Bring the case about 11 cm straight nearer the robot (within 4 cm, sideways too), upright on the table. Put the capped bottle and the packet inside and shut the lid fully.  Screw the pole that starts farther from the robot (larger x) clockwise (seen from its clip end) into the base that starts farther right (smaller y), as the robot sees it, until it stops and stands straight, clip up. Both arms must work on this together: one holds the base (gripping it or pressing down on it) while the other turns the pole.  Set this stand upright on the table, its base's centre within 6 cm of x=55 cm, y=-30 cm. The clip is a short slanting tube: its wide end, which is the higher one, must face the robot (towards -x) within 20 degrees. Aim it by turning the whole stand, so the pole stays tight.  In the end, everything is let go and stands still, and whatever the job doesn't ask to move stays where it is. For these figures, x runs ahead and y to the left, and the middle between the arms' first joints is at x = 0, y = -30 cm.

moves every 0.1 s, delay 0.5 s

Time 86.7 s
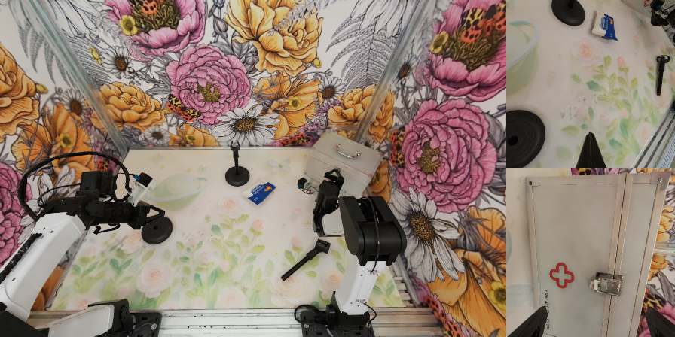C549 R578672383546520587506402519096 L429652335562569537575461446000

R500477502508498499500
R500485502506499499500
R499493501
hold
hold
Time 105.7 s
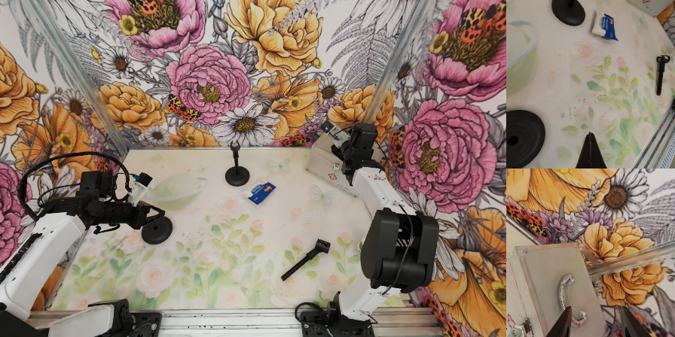C549 R581633400519537591561423519044 L429652335562569537575461446000

R506541503472495526490
R503540501472494528491
R499546498471493529495
R495553491471494524500
R492555488472495522500
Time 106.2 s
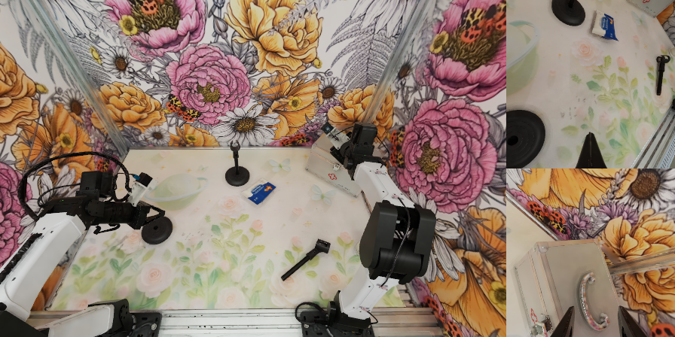C549 R582639404510549586569434530039 L429652335562569537575461446000

R491553487473495520500
R493547489475496519500
R495546488477497517500
R496547485477497517500
R495546486477497516500
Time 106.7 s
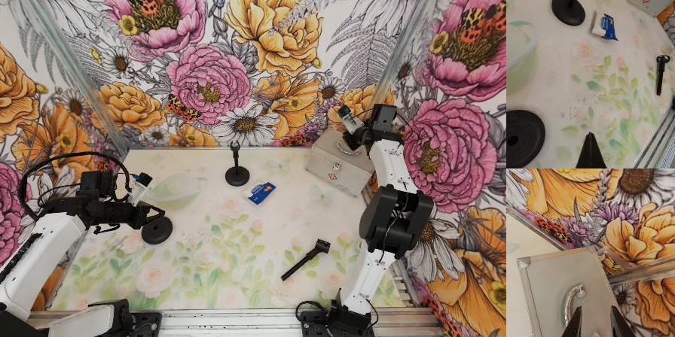C549 R588636411493558581580454539029 L429652335562569537575461446000

R495545488478497516500
R494546487478497516500
R492547483478497514500
R491546481479498512500
R490545479480498510500
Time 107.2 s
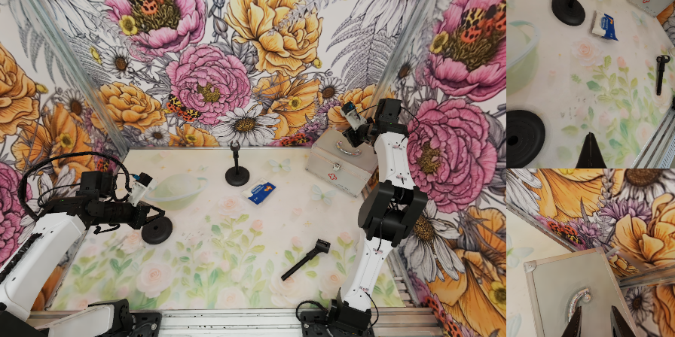C549 R589637415483561577583467545029 L429652335562569537575461446000

R491543481482499509500
R492541483483499508500
R493540483483499508500
R493539484484499507500
R495534485486499506500
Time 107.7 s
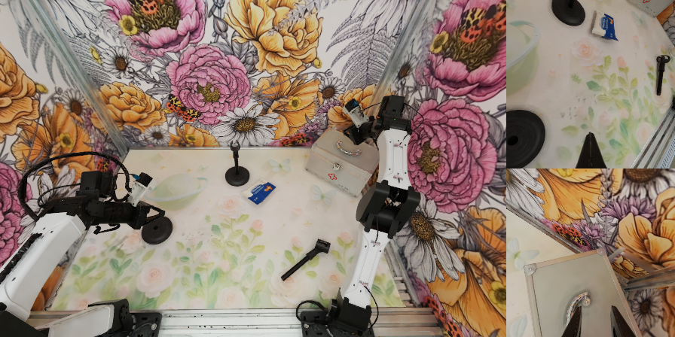C549 R589638416478564574584474548029 L429652335562569537575461446000

R496523487489500504500
R497511490493500502500
R498504494497500501500
R499501497
hold
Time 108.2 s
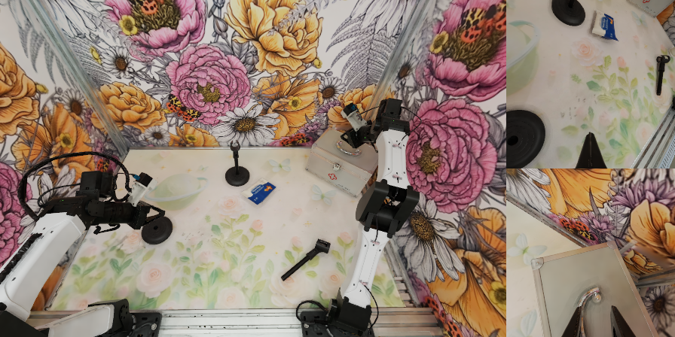C549 R588645414474569568585483550029 L429652335562569537575461446000

R500494500
R500492501
R500492501
R500492501
R500492501
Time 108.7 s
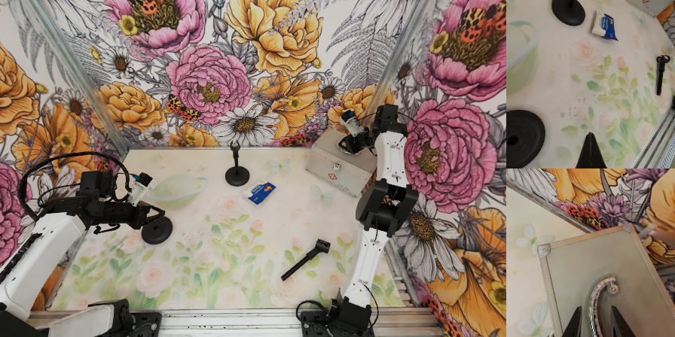C549 R587650411472573562585489551029 L429652335562569537575461446000

R500492501
R500492500
R500492500
R500493500
R500495500
R500497500
hold
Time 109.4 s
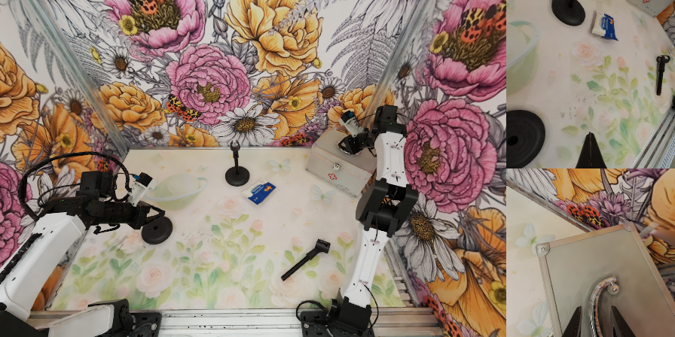C549 R587650411472573563585489551029 L429652335562569537575461446000

hold
R500509500
R500518501500501500500
R500523501
R501522503
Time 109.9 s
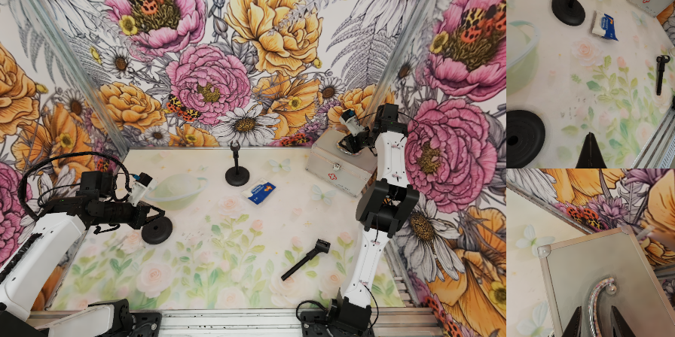C549 R587648411472572564585488551029 L429652335562569537575461446000

R501513505
R501504504
R501498504
hold
R500502500500501500471
R500503500499501500471
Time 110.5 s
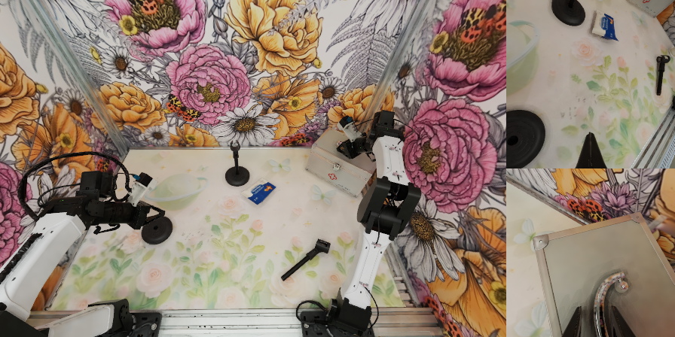C549 R587656410472573562585489551029 L429652335562569537575461446000

R500503500499501500490
R501503500499501500492
R502503500499501500492
R502503500499501500492
R500503494499509500492
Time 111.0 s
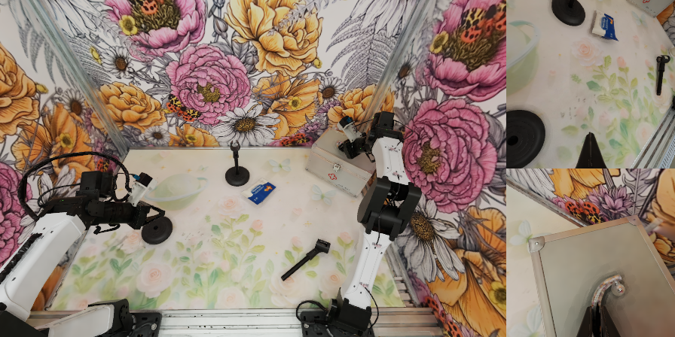C549 R587655411472571565585487551009 L429652335562569537575461446000

R499504488499517500492
R500504482498524500492
R502504481498527500492
R503505483498528500493
R505506483498529500495
R508506486499530500500
R507499487501530500500
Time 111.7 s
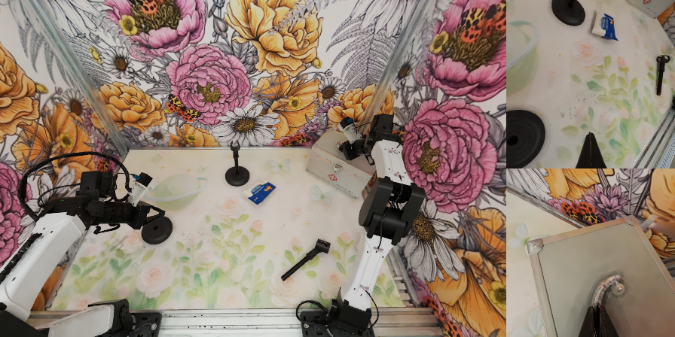C549 R587655408480571568591487540008 L429652335562569537575461446000

R500500500500500500500
R500500500500500500500
R499501503500497500500
R500506501
R500506501
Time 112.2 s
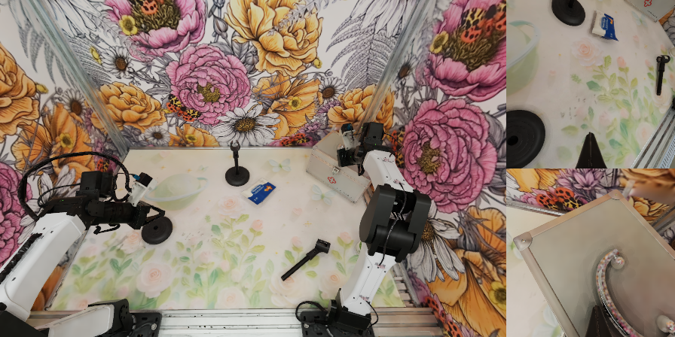C549 R586657399503573568599488509000 L429652335562569537575461446000

R501498502499498500514
R501489503499497500512
R501489507498491502515
R501491512499485504505
R502505514497480506509
R500520512493477508506
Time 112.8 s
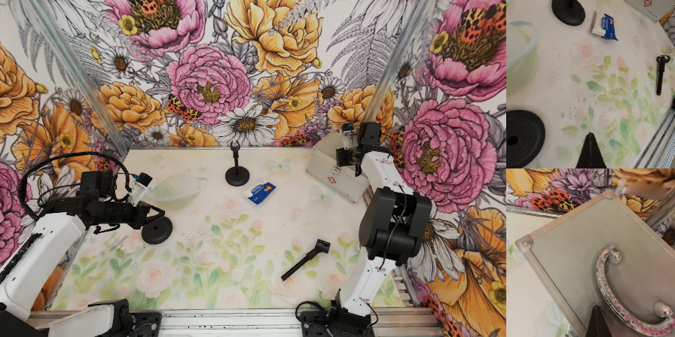C549 R585655399503573568599488508003 L429652335562569537575461446000

R496525511492474509509
R492522510493473509506
R490517504495478507500
R489516498495485506500
R489521494495490505500
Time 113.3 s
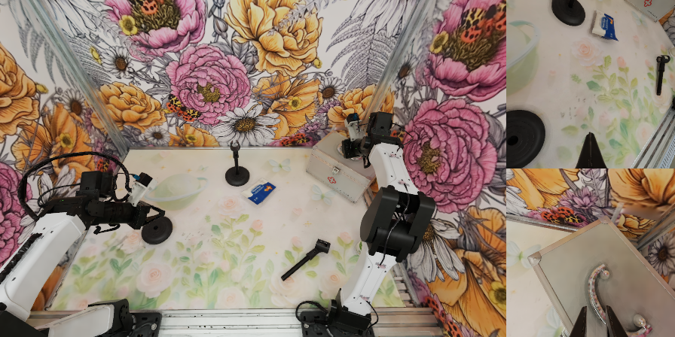C549 R588647404492571570598491520023 L429652335562569537575461446000

R492524497497493503500
R495527500497495503500
R496527500497496502500
R497520502499496501500
R498520503500496501500
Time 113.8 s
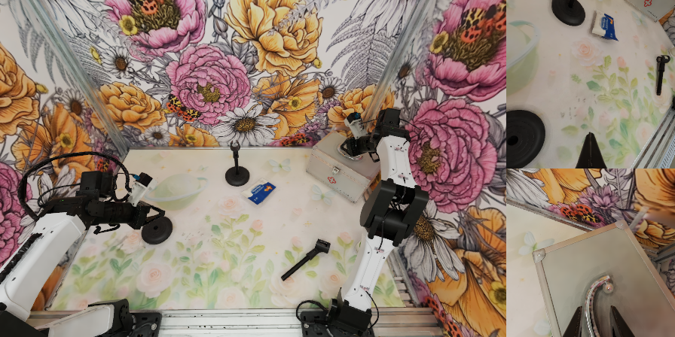C549 R588649406475572564592499538028 L429652335562569537575461446000

R498518503500496501500
R497516503501496501500
R497516503501496501500
R497514502500496501500
R498511501500497501500
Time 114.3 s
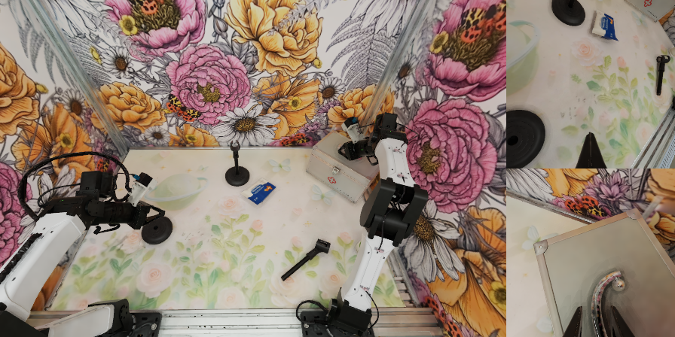C549 R587655405473574562592501539028 L429652335562569537575461446000

R498512500499497501500
R498511500499497501500
R497512499498497501500
R498512499498497501500
R498511499498497501500
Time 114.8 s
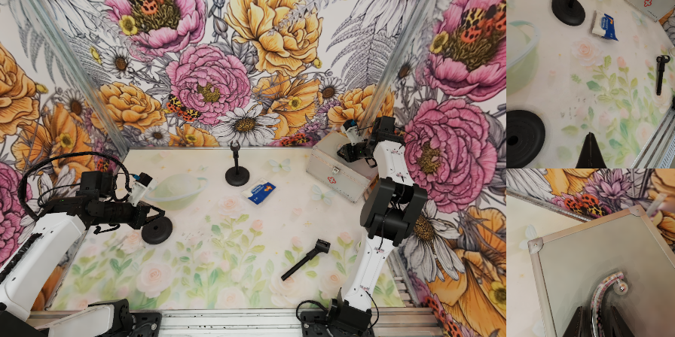C549 R587657406472573563592500540028 L429652335562569537575461446000

R498511499498498501500
R498511499498499502500
R499511499497499502500
R500511499
R500510499497500500500
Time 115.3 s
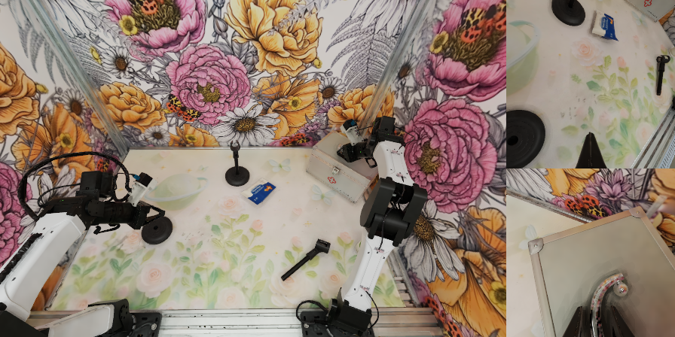C549 R587657406472572563591499541028 L429652335562569537575461446000

R500510498497501499500
R502510498496501499500
R503510498497502499500
R502509498497501499500
R502509498497501499500
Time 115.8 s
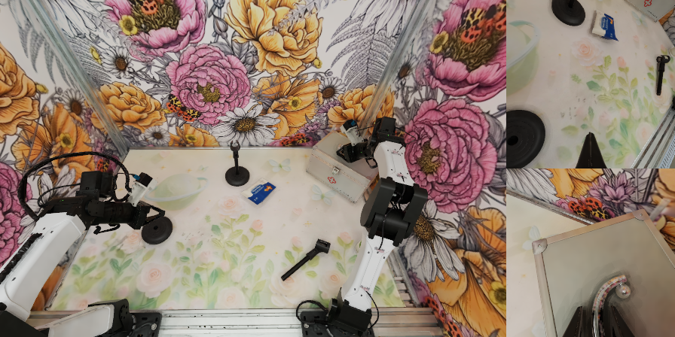C549 R586657406469571563590501543028 L429652335562569537575461446000

R502509497497501499500
R503509497497501499500
R502509498497501499500
R502509498497501499500
R502509498497501499500
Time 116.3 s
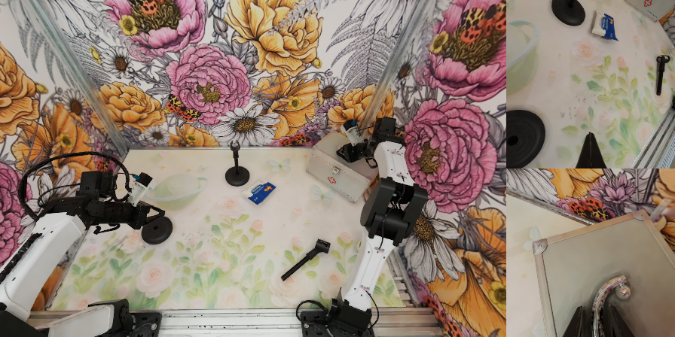C549 R586657406469571563590501543028 L429652335562569537575461446000

R502509498497501499472
R502509498497501499472
R502509497497502499489
R503509497496502500490
R502509497496502500490
R502510496496502500490
R502509497496502500490
R502509493496509500490
R501508489496516500490
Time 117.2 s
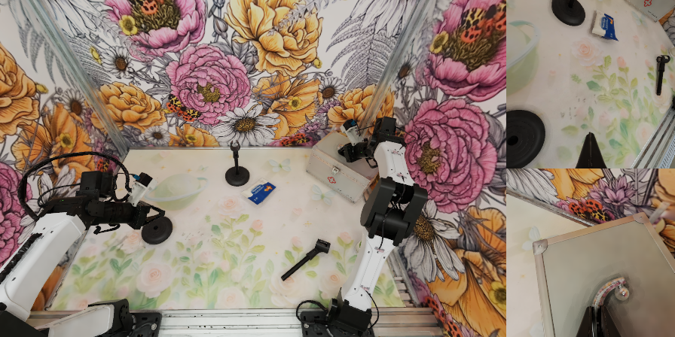C549 R586657407469570564590500544011 L429652335562569537575461446000

R502508484496524500490
R502507481494529501490
R504507479494533502490
R507508478493535503490
R509507475493536504490
R512506474492537506490
R513503472491535510490
R514500471491534515490
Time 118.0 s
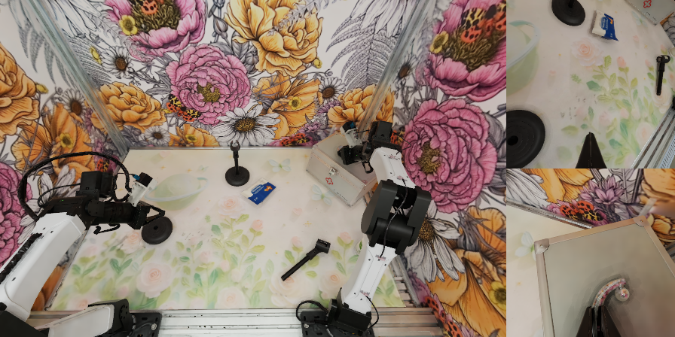C549 R585656404482569570596497528011 L429652335562569537575461446000

R512497470491531518490
R511493468492529521490
R510491467493528522490
R509489467494527522490
R509487467495527520490
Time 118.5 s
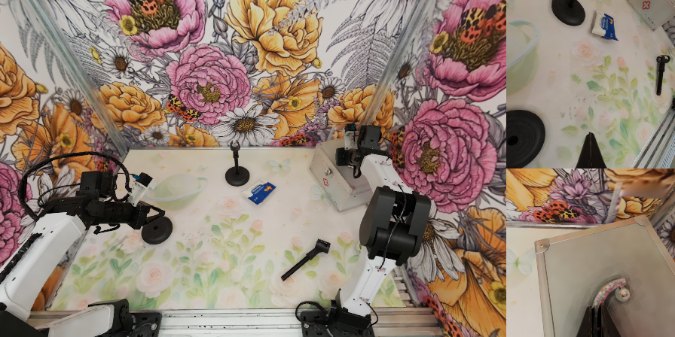C549 R585656401503570572600500496011 L429652335562569537575461446000

R509486467496526518490
R507487471497520514490
R507486475498515512490
R506484479499511511490
R507482481499508512490
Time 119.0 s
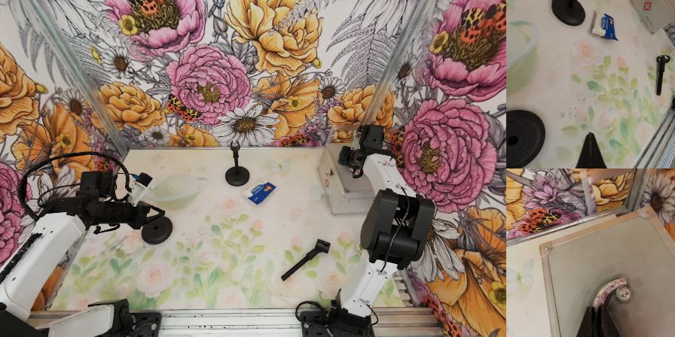C549 R589655396508574567594517470011 L429652335562569537575461446000

R507481482500507513490
R508479483500506513490
R507478486501505512490
R506477488501504512490
R506476491502504511490
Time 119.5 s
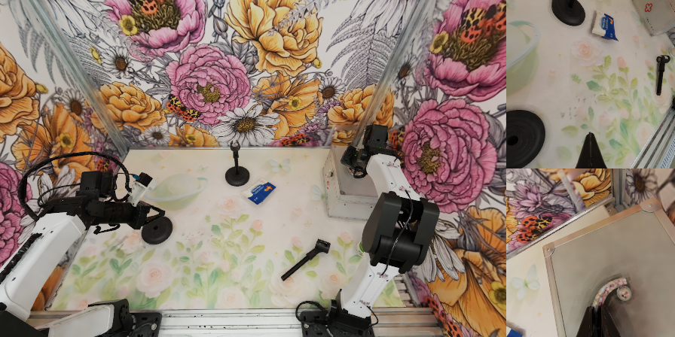C549 R590655392508576565587526458011 L429652335562569537575461446000

R504476494503503509490
R503477495504503506490
R503477495504503504490
R503478495504503503490
R503478495504503502490
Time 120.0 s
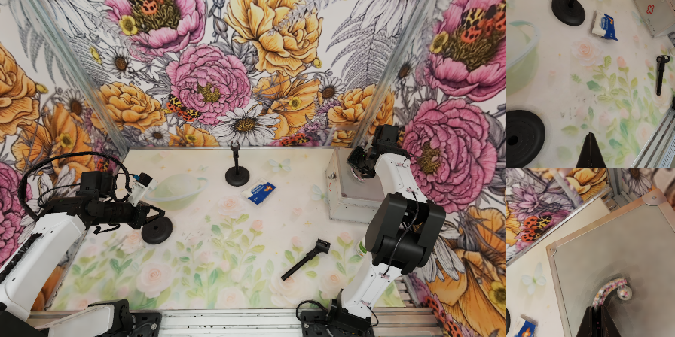C549 R593654389500578562582536455011 L429652335562569537575461446000

R503478495504503502490
R502478496504503501490
R502479496504503501490
R501479498504502500490
R500480500504501499490
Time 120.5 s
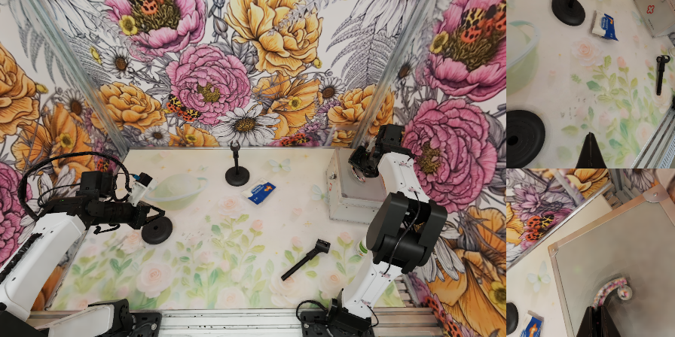C549 R593654389498578562580539455011 L429652335562569537575461446000

R499481504505499497490
R499481507506498497490
R500482509507498497490
R500482509507498497490
R500482510507498497490
